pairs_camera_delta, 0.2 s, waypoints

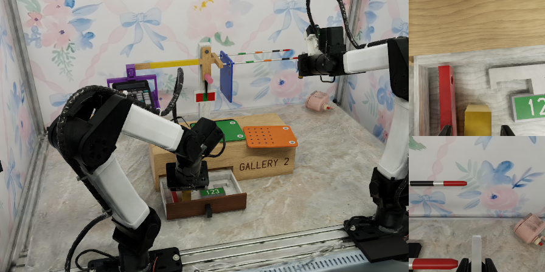R 316 -228 1306, -20 -16 97, 98 -11 19, 14. L -49 133 1076, -8 46 88, 99 -6 12, 38. Camera 701, 0 -87 -49

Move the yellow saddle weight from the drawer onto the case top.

R: position x=+0 y=+5 z=-1 rotation rx=-0.5 ry=-0.1 rz=-0.1 grip=-14 | L: position x=+5 y=+3 z=+10 rotation rx=-0.1 ry=+1.8 rz=-0.3 grip=-1
